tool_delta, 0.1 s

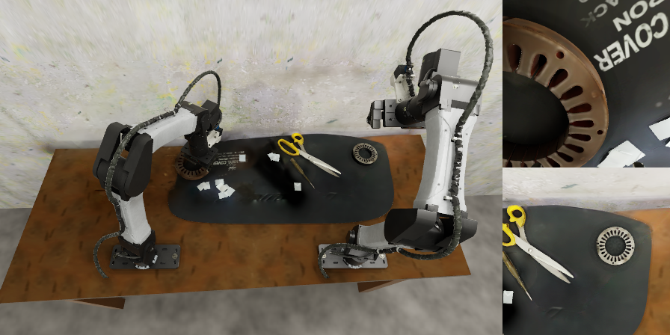R 365 586 478, -1 88 48, 100 1 1, 93. L -150 838 483, -3 100 -5, 88 0 -48, 52. Camera 894, 1 87 49, 100 -2 0

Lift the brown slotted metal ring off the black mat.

L510501516500505501499
